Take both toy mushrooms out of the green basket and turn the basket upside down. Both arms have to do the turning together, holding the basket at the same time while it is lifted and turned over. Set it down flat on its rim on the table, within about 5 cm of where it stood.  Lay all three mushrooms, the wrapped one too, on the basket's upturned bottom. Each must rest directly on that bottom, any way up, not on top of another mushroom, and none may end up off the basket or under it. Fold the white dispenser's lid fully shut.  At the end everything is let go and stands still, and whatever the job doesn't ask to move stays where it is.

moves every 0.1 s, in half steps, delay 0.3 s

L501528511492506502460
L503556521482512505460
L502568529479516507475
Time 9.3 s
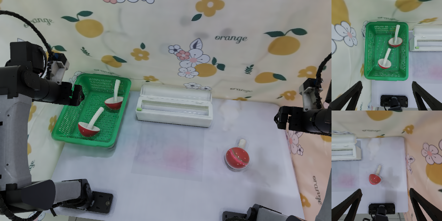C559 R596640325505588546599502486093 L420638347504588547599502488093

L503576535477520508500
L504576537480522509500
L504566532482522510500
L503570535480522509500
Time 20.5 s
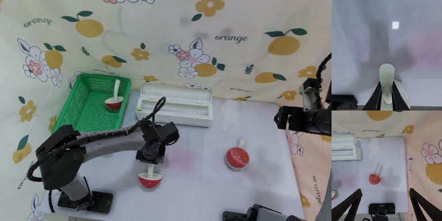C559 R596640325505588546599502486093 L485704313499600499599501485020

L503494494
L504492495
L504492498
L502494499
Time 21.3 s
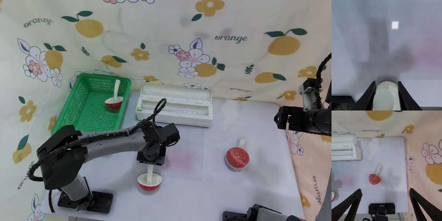C559 R596640325505588546599502486093 L486705312499600499599500486042

L501494502
L501494502
L503494501
L503494501
L503496501
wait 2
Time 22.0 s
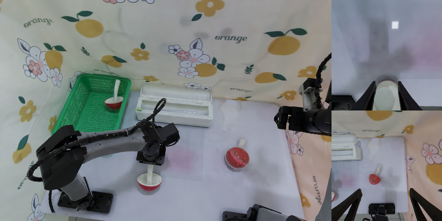C559 R596640325505588546599502486093 L486704312499600499599500486042

hold
L501454502
L501408502
L499372503
L487362500
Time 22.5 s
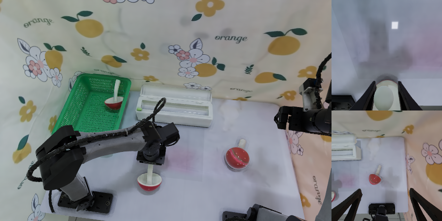C559 R596640325505588546599502486093 L486703312500600499599500486042

L457404512497502504500
L433444532497502504500
L424472544498504501500
L429486557502508495500
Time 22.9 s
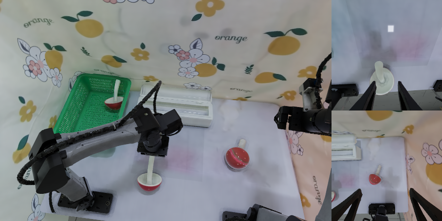C559 R596640325505588546599502486093 L490683314507600503599494486042

L439494560503512489500
L442502566505514488500
L463510545504514491500
L469512548505516488500
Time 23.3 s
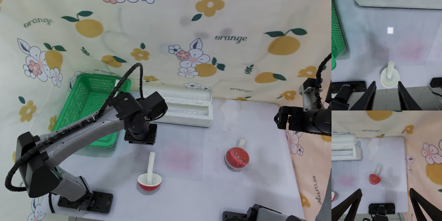C559 R596640325505588546599502486093 L480675322509599504599491488042

L466510555508516486500
L456508570511514483500
L469506556510512485500
L472508554511516487500
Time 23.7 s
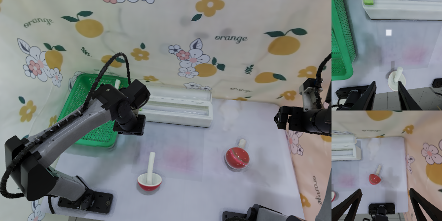C559 R596640325505588546599502486093 L472674330514599506598487486042

L471512559513518486500
L460514572516516484500
L470516557514512488500
L475518559515514490500
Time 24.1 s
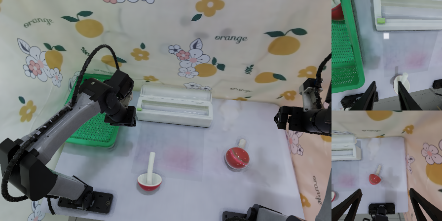C559 R596640325505588546599502486093 L464673339521597510597481484042

L472522565518516490500
L461526578521514489500
L469528565516512491500
L474532564518514495500
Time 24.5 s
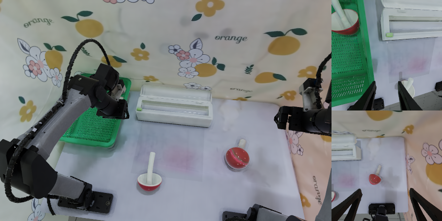C559 R596640325505588546599502486093 L458673347526595516595477480042

L470532571522514495500
L460538581526512493500
L466534567520510496500
L469532569522512495500
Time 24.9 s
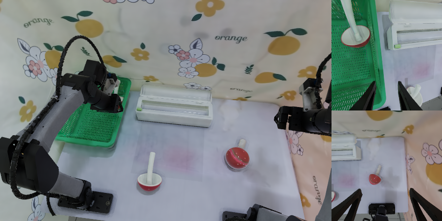C559 R596640325505588546599502486093 L451674356530593524594476476042

L469530576527512495500
L463534579528512494500
L467534568523510497500
L474528562521510497500
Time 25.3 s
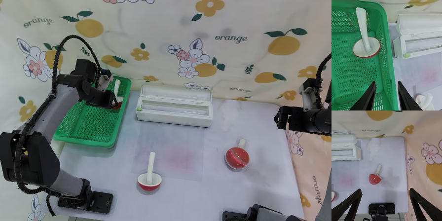C559 R596640325505588546599502486093 L444677365531590532593477472042

L480524556521510497500
L479524553520510496500
L478526548518508495500
L483524541514508497500
